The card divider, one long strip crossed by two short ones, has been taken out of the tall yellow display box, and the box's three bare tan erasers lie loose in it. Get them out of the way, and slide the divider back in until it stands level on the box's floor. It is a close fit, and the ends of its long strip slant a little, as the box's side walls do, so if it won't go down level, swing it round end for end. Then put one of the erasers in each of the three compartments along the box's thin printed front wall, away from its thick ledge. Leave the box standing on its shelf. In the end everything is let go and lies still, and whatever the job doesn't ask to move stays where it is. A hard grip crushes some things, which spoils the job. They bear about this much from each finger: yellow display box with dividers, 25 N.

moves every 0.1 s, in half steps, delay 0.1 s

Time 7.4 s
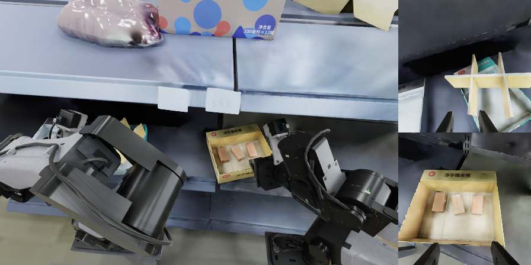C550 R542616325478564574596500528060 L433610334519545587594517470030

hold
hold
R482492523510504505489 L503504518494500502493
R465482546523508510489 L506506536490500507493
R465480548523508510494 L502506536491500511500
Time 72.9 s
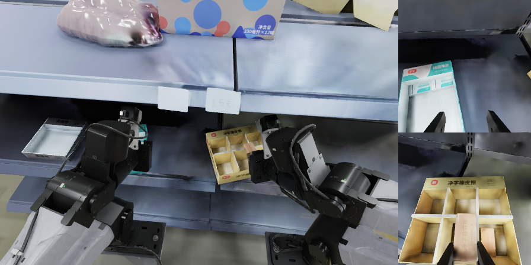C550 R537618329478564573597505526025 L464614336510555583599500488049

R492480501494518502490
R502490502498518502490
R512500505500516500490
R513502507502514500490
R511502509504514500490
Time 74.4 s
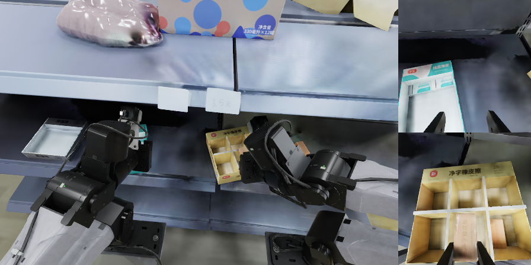C550 R534621327484571568598505519025 L464614336510555583599500488049

R504492506504504502490
R502496502
hold
hold
hold
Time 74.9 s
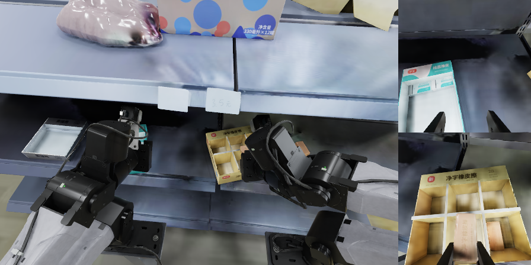C550 R534620328485569571599505516025 L464614336510555583599500488049

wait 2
R502504498493500492490
R506506496489500487490
R506512494485500483490
R506510496485500481490
R502508498485500481490
R500508500485500481490
R498506502487500485490
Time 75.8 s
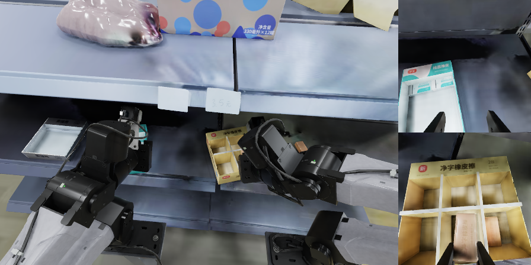C550 R535623328491575565599498516025 L464614336510555583599500488049

R498508502487500487490
R498510500491500491490
R498512500496500494490
R498506500498500496514
R498504500498500498506
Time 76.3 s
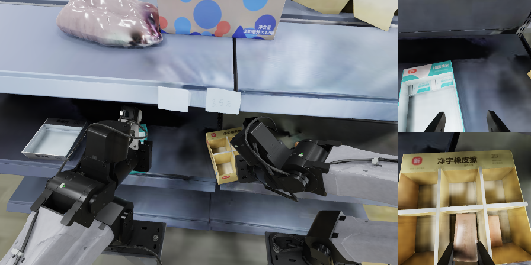C550 R535625328495578562598494516026 L464614336510555583599500488049

R498504500
R500504500
R500504500
R500506500
R500504500
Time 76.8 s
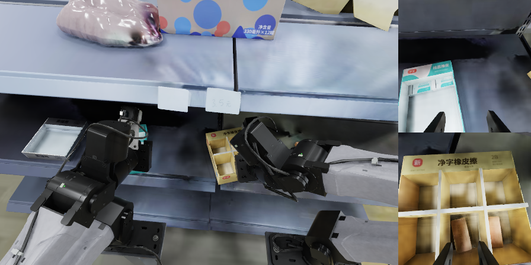C550 R535625328495578562599494516031 L464614336510555583599500488049

R497490492504496506500
R495476484511492513500
R498452496524492522504
R503440510534494526500
R497440520536490526507
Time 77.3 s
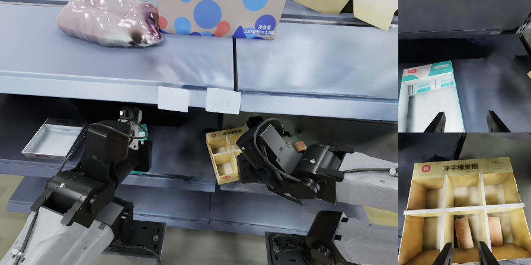C550 R534621327488573567598500518033 L464614336510555583599500488049

R492446525538484524505
R505458538539482517500
R515468547543478513500
R530480554538480505500
R532484556536480500500
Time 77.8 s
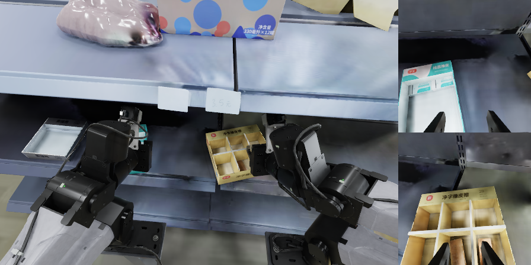C550 R540615334480555581598508518038 L464614336510555583599500488049

R515480545530478498500
R517474543530476496500
R523468547532476494500
R523474541528480494500
R525476538527478490500
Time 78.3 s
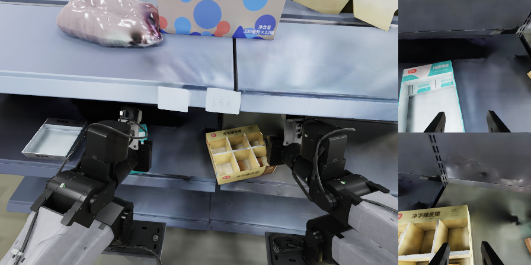C550 R553615344484544588599504516038 L464614336510555583599500488049

R527470536529474488500
R532468536529478488500
R536478530527478486500
R538484524527476484500
R544490521525478482500
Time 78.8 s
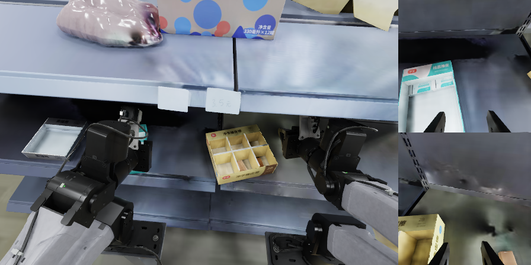C550 R566617351486540591599498516038 L464614336510555583599500488049

R541500511521480485500
R534510504515480487500
R536522498511482487500
R518512497511482489500
R512512495509482491500
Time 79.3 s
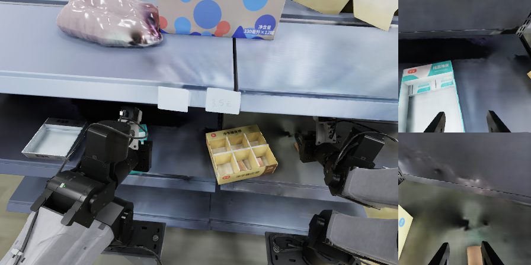C550 R581624352490541591599494514038 L464614336510555583599500488049

R512508493510484493500
R516516493506486496500
R510512493506486498500
R502504496508484497500
R500498500508484497500
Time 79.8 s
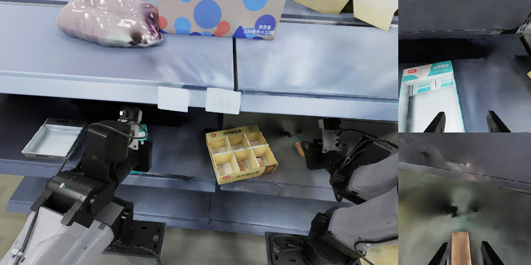C550 R587631350490544589599494514038 L464614336510555583599500488049

R496496502508486499500
R492496503508486499500
R490494505508486499500
R490496505506488502500
R488492505506488502500
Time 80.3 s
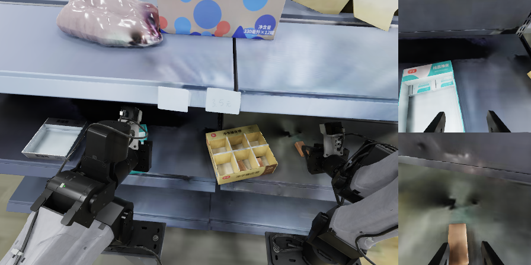C550 R588634349488546588599497515038 L464614336510555583599500488049

R490492507506490498500
R491494511506492494500
R491494511506492496500
R493492509506492496500
R493488509506492496500
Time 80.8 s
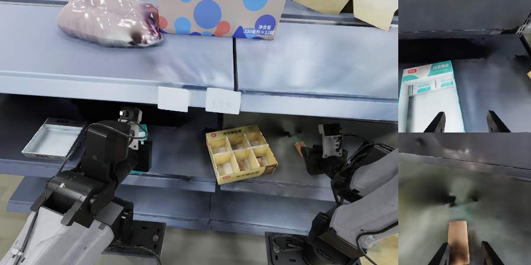C550 R588636349488547587599497515038 L464614336510555583599500488049

R493488509506492496500
R493486509506492496500
R493486509508490495500
R493486509506492496500
R492488507506492498500
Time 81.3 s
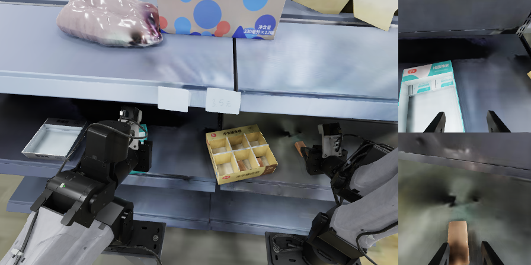C550 R588636349488547587599496515038 L464614336510555583599500488049

R492490505506494500500
R494492502504496500500
R498494502
R498496500
hold
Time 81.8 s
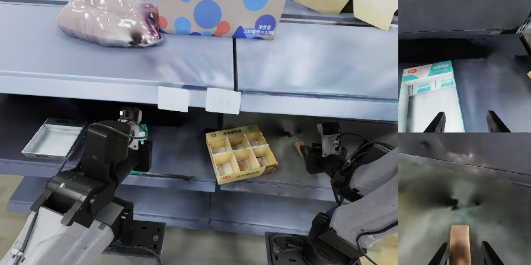C550 R587635349486546588598495518038 L464614336510555583599500488049

hold
hold
hold
hold
hold
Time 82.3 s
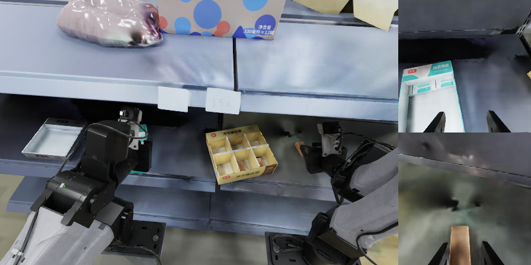C550 R587634350486545588598495518038 L464614336510555583599500488049

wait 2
R496522494492500507500
R493542488485500511500
R491548487483500513500
R491546487485500513500
R496526494490500507500
R498512498496500502500
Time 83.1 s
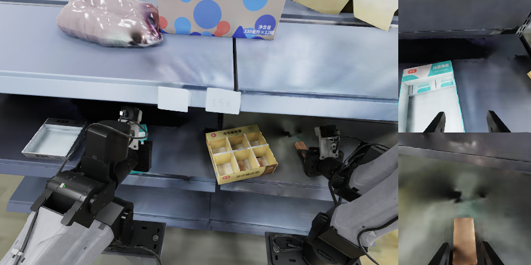C550 R586639348484549586598500518038 L464614336510555583599500488049

R500506500498500502478
R500506500498500502478
R500506500498500502488
R502506500498500502493
R502506500498500502494
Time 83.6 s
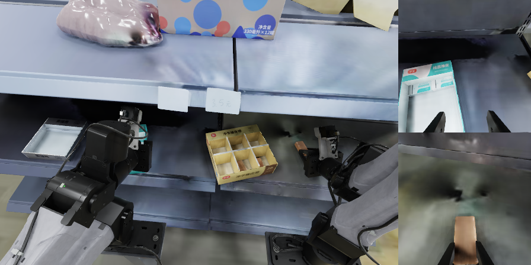C550 R585639348484550585598500519023 L464614336510555583599500488049

R500506500498500502494
R497490492504502498504
R493472486510502493500
R491466493504510496500
R488466503496516498500
R465458520492518505500
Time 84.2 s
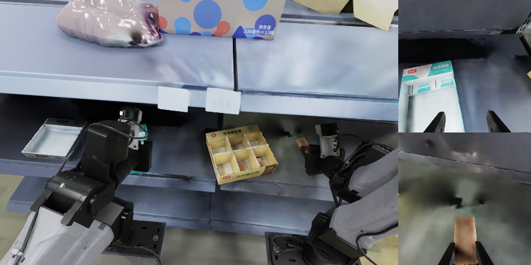C550 R585633349485545588598495519023 L464614336510555583599500488049

R450450529493520509500
R434438529497520510500
R429436523499522510500
R434462502493524511500
R445482492491526511500
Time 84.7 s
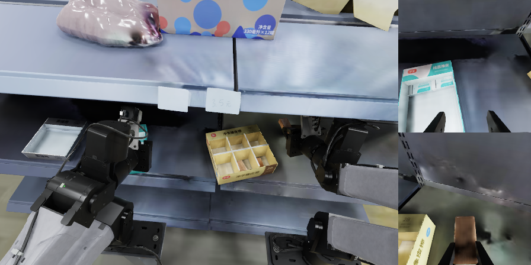C550 R565619356480540589597495524023 L464614336510555583599500488049

R469496486491528509500
R471498480490528507500
R466494476494524506500
R462490474496522506500
R468492468494520504500
